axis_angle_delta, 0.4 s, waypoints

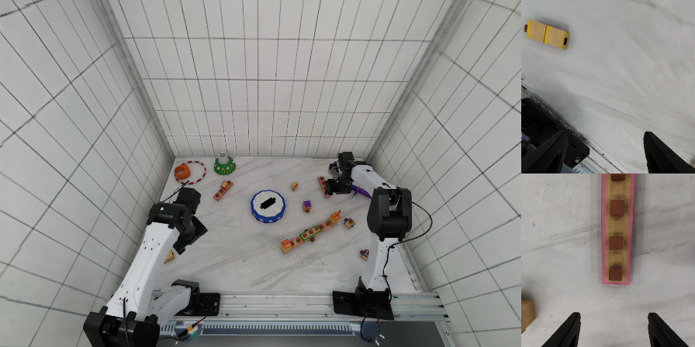R 457 -285 67, 23 8 -97, 13 -99 -5, 56. L 169 301 189, 17 11 -98, 72 -69 4, 62. Camera -129 61 893, 65 0 -76, 0 -100 0

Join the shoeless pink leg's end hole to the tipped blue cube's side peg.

right position: 1.5 0.3 -0.5; rotation: -0.87 -0.49 -0.11 3.0; gripper: 5.5
left position: 0.0 0.0 0.0; rotation: 0.38 -0.29 -0.88 0.1; gripper: 6.3
